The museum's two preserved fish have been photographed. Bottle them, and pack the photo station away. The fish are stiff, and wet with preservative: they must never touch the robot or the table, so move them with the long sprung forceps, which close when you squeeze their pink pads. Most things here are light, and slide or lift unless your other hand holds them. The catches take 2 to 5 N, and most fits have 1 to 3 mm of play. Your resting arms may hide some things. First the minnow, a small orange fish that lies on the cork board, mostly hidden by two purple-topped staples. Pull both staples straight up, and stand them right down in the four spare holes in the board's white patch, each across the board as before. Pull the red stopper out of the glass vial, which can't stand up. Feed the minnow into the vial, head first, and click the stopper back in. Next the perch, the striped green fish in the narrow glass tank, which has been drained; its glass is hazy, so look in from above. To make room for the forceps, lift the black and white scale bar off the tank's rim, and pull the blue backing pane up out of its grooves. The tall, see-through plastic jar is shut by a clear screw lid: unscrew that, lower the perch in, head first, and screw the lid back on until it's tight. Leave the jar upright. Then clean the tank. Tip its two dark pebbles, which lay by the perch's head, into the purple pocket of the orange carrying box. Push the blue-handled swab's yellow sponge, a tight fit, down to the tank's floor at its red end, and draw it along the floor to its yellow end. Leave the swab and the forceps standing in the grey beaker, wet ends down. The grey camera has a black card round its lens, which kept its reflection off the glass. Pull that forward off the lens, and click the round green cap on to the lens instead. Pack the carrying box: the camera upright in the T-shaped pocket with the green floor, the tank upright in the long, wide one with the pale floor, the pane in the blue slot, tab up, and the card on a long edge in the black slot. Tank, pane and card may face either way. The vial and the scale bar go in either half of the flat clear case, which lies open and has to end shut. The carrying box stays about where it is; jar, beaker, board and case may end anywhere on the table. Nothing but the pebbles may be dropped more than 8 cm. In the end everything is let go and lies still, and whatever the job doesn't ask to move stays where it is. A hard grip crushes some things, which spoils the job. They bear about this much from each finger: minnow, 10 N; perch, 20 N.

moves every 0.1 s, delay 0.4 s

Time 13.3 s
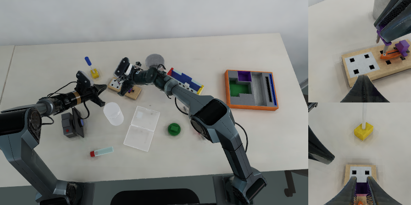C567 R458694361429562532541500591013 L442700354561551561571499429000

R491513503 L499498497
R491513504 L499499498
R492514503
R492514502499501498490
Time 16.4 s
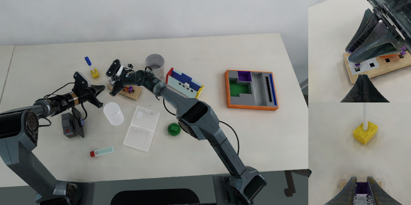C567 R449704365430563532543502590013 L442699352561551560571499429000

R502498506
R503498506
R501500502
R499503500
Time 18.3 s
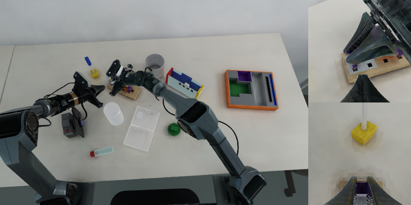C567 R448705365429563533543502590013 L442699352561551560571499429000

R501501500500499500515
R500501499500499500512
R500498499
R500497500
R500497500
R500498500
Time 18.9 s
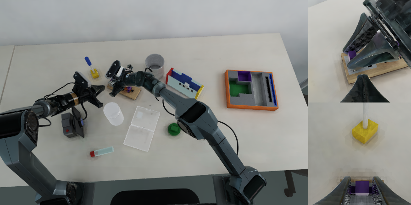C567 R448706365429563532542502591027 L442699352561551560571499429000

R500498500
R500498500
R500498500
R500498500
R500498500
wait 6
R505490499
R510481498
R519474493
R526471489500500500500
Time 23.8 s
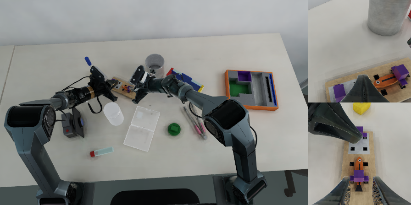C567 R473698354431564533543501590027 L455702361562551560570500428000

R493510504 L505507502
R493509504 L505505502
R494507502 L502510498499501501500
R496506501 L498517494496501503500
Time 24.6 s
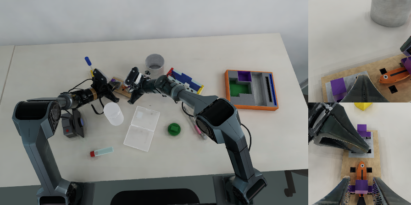C567 R468704355432566531542501591027 L455710362562551560570501428000

R497502500 L494531488492500506500
R498501500499500500472 L493533486491500506500
R499500500499500501472 L492536485490500506500
R500500500500500500487 L492538484490499507500
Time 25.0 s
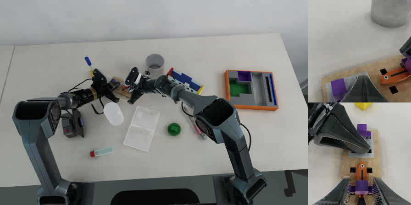C567 R468705355432566531542501591027 L456710362562551560570501428000

R500500500500499500487 L491540484489499507500
R500500500500500500487 L490543482488499508500
L490543482488499508500
L490543482488499508500
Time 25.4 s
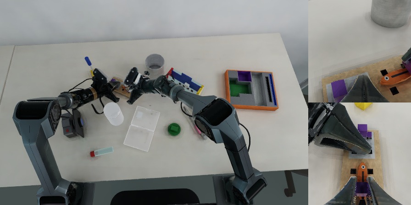C567 R468705356432566531543501590013 L456710363562551560570501428000

L490543482488499508500
L490543482488499508500
L489543481488499508500
L489543481488499508500
L489543481488498508500
L489543481488498508500
L490543481488499508500
R500496500 L490543481487499508500
R500493500 L489543481488499508500
R500490500 L489543481488499508500
R500486500 L490543481488499508500
R500481499 L489543481488499508500
R500476499 L489543481488499508500
R500477499 L491532486491499506500
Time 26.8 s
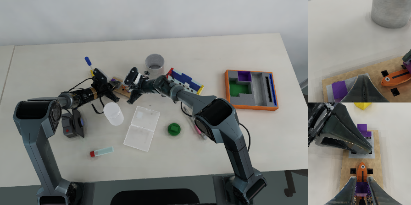C567 R468705356432567531543501590013 L456710363562550560570501428000

R500483499 L493521490494499504500
R500490499 L494508494497499502500
R501493499 L495494498500499500500
R501493499 L486487491
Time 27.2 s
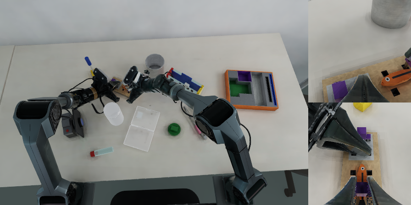C567 R468702356433567531543501590013 L456710363562550560570501428000

R501493499 L477481483499500501500
R494492503 L470475479
R488492506500499501490 L469472478
R488493507 L477477481
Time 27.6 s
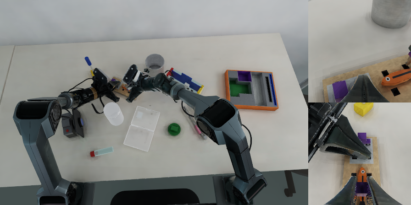C567 R468700356432567531543501590013 L455709363561551560570501428000

R484501507500499501490 L480477481
R481507507 L481478481
R480509507 L483478481
R486509504499500500490 L489484485
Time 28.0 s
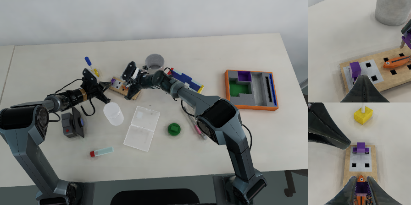C567 R466696357431565532542501591013 L446702358559552561571502430000

R490509503 L491487487
R491510503500501500490 L492489488
R491510504 L493489488499502499500
R492509503 L494489489
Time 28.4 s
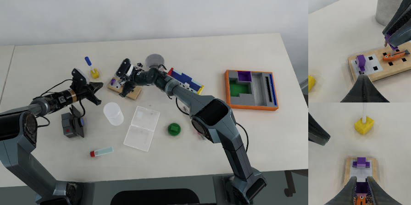C567 R460696360430564531542501591013 L439695354560552561571502429000

R493508503 L494491489
R494508503 L496492490
R494508503 L496492490
R494508503 L496492490
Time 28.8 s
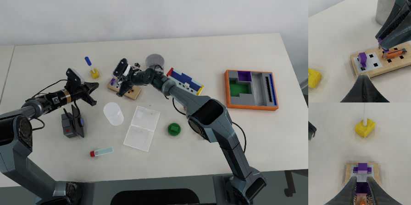C567 R457697361430564531542501591013 L436692352560552561571502429000

R494508501 L497493490
R496508500 L499496492
R497507499 L501497493
R498507499 L502498493
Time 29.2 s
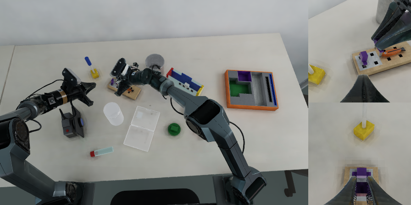C567 R455698362430564532542501591013 L434690350560552561571502429000

R499506499 L502498494
R499506499 L502498494
R499506499 L502498495
R499505499 L501499497
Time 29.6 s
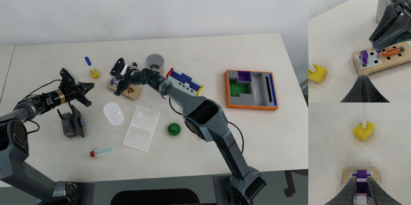C567 R454698362430564532542501591013 L433689350560552561570502429000

R499503500
hold
hold
hold
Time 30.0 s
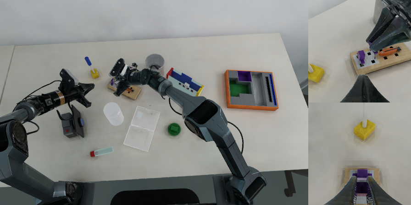C567 R454699362430564532542501591013 L433689348561552560570501428000

hold
R502502501502501502490
R504504502503502505490
R505506502503502504490
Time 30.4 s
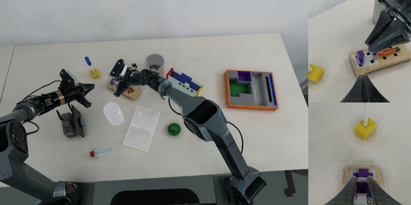C567 R454700362430565531542501591013 L434688348561551560569501428000

R504504503502502503490
R503504502
R503505501
R502505499
R500506497
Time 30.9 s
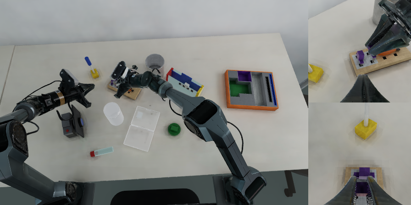C567 R454701362428561533543501590013 L434688348561552560569501428000

R503506501
R506506503
R503505501
R499505498
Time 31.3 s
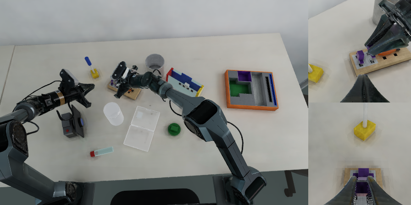C567 R454702362428560534543501590013 L434688348561552560569501428000

R501505501
R504505504
R504504504
R502505502
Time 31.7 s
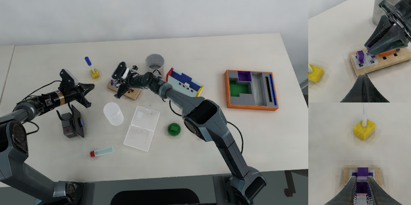C567 R454702362428560534543501590013 L434688348561552560569501428000

R500506500
R500504500
R500505500
R501506502
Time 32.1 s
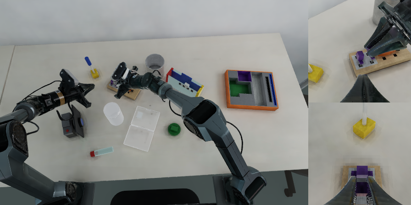C567 R454703362428560534543501590013 L434688348561552560569501428000

R501505502
R501503502
R501502501
R502502501
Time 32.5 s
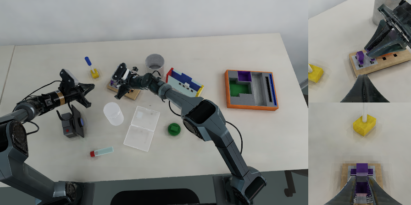C567 R454705362428561534544501590013 L434688348561552560569501428000

R502502501
R502503501
R502502501
R502502501
R502502500
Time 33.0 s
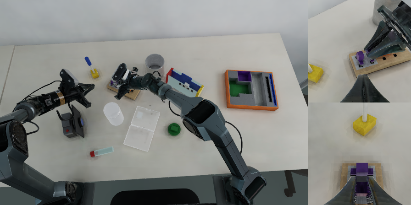C567 R454705362428560534543501590013 L434688348561552560569501428000

R501502500
R501502500
R501502500
hold
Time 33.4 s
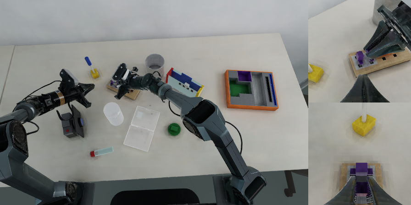C567 R454705362428560534544501590013 L434688348561552560569501428000

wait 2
R500501500500499500515
R500501499500499500515
R500501499500499500512
hold
R499497500
R499497501
R499497500
R499497500
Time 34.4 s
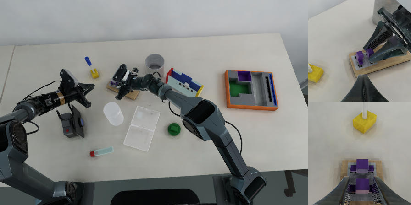C567 R454706362428561534543501590027 L434688348561552560569501428000

R499498501
R500498501
R500498501
R500498501
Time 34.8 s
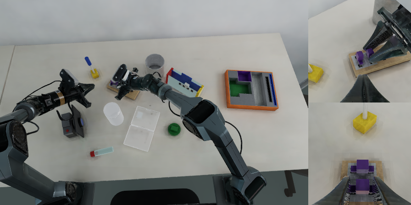C567 R454706362428560534543501590027 L434688348561552560569501428000

R499498501
R499498500
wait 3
R503495498 L498497506503498503500
R507489497 L497494511507496506500
R511481495 L492490517511492511540
R513472495 L490489521514490515540
R510478496 L487488520513488517540
R506487498 L485489517512488518524
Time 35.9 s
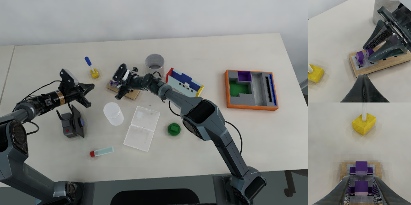C567 R454705362428560534543501590027 L433688349560551561570502429000

R503496498 L483491512509487520511
R502500498 L482492508507487521500
R502500498 L482496501503488521500
R502500498 L482498496501488521500
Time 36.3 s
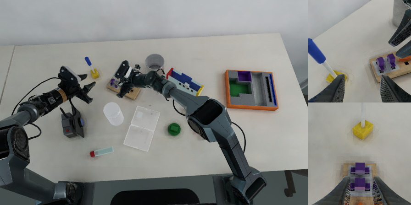C567 R457698361427560534543501590027 L430684354546551573575523437047

L485504485495490521500
L488509477491491521500
L494514467486494518500
L499518460483497516500
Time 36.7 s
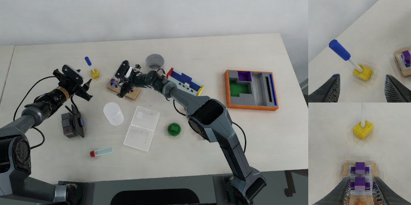C567 R457698361428560534543501590027 L425681356524553581574544449054

L501514469486498510500
L500513468486499511500
L499512464486499512500
L498511469488499510500
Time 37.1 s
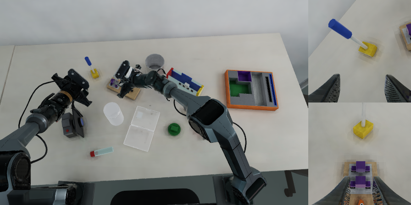C567 R458698361428560534543501590027 L422683348505564577567555450054

L499512466487500509500
L502513463485502508500
L504513464486503507500
L508514462484504505500
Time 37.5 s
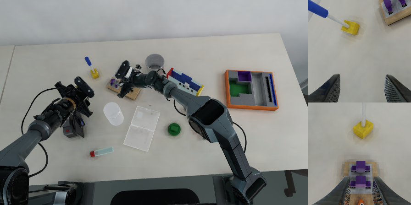C567 R458698361428560534543501590027 L423686337497575566561554442054

L511514460484505503500
L512513462484506502500
L514513460484507500500
L516513459483508499500
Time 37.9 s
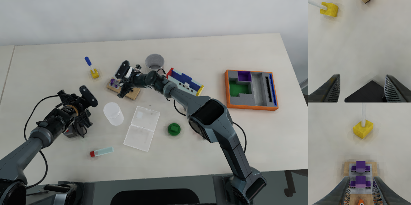C567 R458698361428560534543501590027 L424689326492583555556549433054

L515511462485508499500
L517511461485510498500
L519510459484511497500
L518509464486510497500
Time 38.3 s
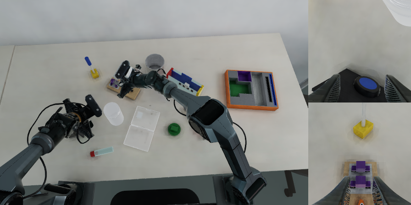C567 R458698361428560534543501590027 L428693315494591541551538423054

L519508464486510496500
L519507465487510496500
L518507466488510495500
L513505474491507497500
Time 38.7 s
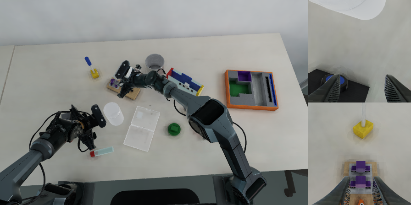C567 R458698361428560534543501590027 L434695304501596528543525413054

L511505479492506497500
L511506482493505497500
L510506482493506497500
L509506484494505498500
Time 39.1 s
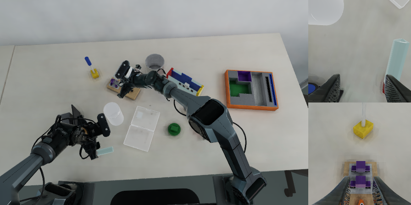C567 R458698361428560534543501590027 L440697295508598516536512407054

L508506485494505498500
L507506486494504498500
L506506486494504498500
L506506487494504499500
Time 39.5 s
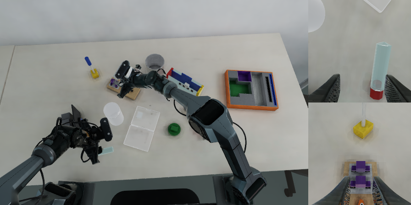C567 R458698361428560534543501590027 L443699291513598512532507405054

L506506487494504499500
L504504490495503500500
L502504491496502500500
L501503492496501500500
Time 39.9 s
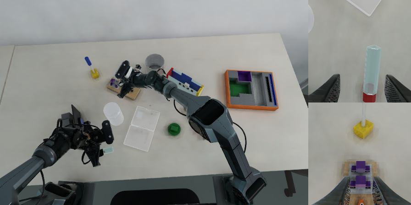C567 R458698361428560534543501590027 L445700289516598509529504404054

L501503493496501500500
L501502494496501500500
L501502494496501500500
L501502495497501500500
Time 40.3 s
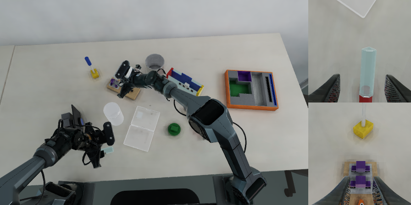C567 R458698361428560534543501590027 L446700288516598507527503404054

L501501497
hold
hold
hold
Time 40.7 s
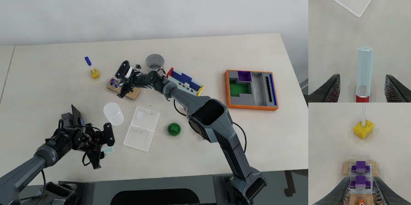C567 R458698361428560534543501590027 L446701286517598505527500404054

hold
hold
L502509501
L503517501501501500500
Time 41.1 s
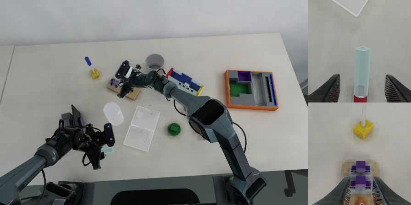C567 R458698361428560534543501590027 L446701286517599504526499404054

L502517500
L502516503
L501515504
L501514504
L501512504
L501510504
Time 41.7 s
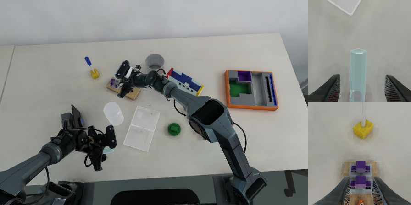C567 R458698361428560534543501590027 L447705285516599502525497403054

L500510503
L500507503
L500507503
L500508503
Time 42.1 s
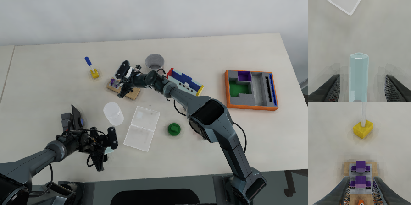C567 R458698361428560534543501590027 L448710285517599502525498403054

L500507502
L499504502
L499501502
L499501502
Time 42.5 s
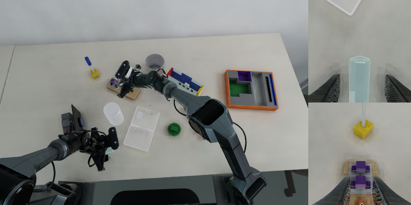C567 R458698361428560534543501590027 L448712285517599502525498403054

L499501502
L499501502501500501460
L499500502501500501460
L499500501501500500460
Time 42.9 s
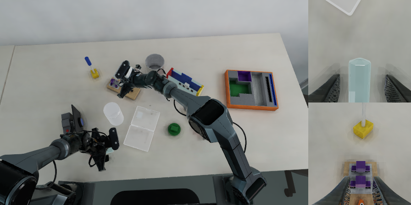C567 R458698361428560534543501590027 L448713285517599502525498403054

L499500502501500500477
L499500501500501500478
L499500501500500500478
hold
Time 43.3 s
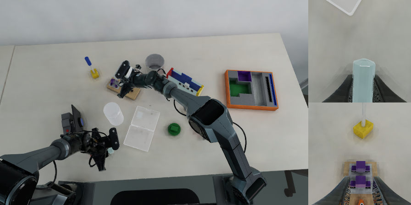C567 R458698361428560534543501590027 L448713285517599503525499403023

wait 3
R497487496502498498514 L499490500
R494474491505495497514 L499479500
R494463486508495495507 L500474502500496499490
R494457482512495493500 L500474503499492498490
R494460481512496492500 L500478504500490498490
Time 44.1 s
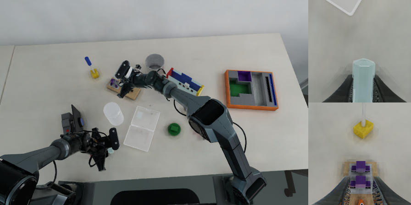C567 R458698361428560534543501590031 L448713286517599503524499403022

R499467483515499491500 L501476507500485496490
R505471487519503490500 L501475509499480494490
R505474487523502495500 L501473511499477493490
R501473485525500499500 L501474510498476492490
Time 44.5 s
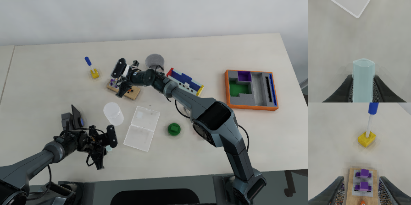C567 R457686357429561535538491592041 L448707287518598505528500404022

R501474486526497502500 L502474510497476491490
R503475488526497503500 L502475510497476490490
R506474489526495503500 L502476510497476490490
R508472489526495503500 L502476510496476489490
